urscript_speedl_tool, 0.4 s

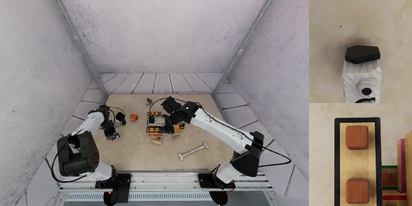R 32 559 273, -50 87 0, -2 -1 100, 31. L -301 695 312, 0 100 0, 50 0 -87, 83. Camera 784, 0 76 65, 100 0 0

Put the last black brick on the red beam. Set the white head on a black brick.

speedl(in_tool([-0.001, 0.000, 0.001, 0.00, -0.01, 0.00]), a=5) # right
rq_move(255) # right
speedl(in_tool([0.000, 0.000, 0.000, 0.00, 0.00, 0.00]), a=5) # left
rq_move(22) # left
